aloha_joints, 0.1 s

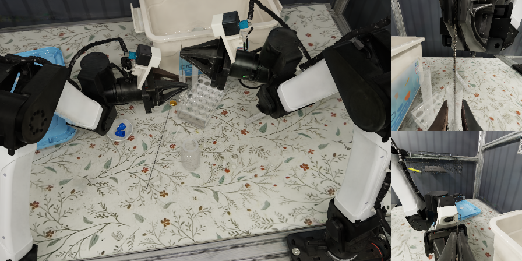R joints 16 107 44 75 -56 8, 369 -48 215, 29 95 12, 96 -29 2, 1. L joints -24 130 61 72 65 -3, 372 -34 121, 1 -100 1, -100 -1 0, 14. Camera -141 8 711, 54 -8 -84, -14 -99 0
[-0.427, 2.262, 1.061, 1.255, 1.127, -0.049, 0.15, 0.288, 1.864, 0.764, 1.315, -0.972, 0.143, 0.01]

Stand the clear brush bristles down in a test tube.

[-0.427, 2.262, 1.061, 1.254, 1.127, -0.049, 0.07, 0.288, 1.957, 0.738, 1.444, -0.975, 0.139, 0.00]
